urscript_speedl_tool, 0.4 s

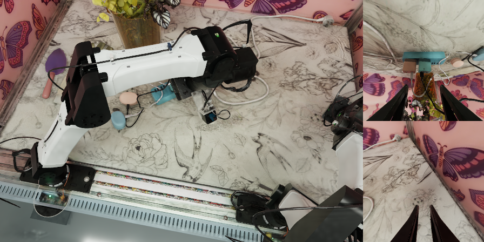R 442 580 311, 46 65 60, 79 0 -61, 24. L 13 568 391, -26 84 47, -88 -1 -47, 63. Camera 700, 0 90 43, 100 0 0

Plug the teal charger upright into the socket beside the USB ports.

speedl(in_tool([0.000, 0.000, 0.000, 0.00, 0.00, 0.00]), a=5) # right
rq_move(188) # right
speedl(in_tool([0.002, 0.000, -0.002, 0.00, 0.00, 0.00]), a=5) # left
rq_move(82) # left
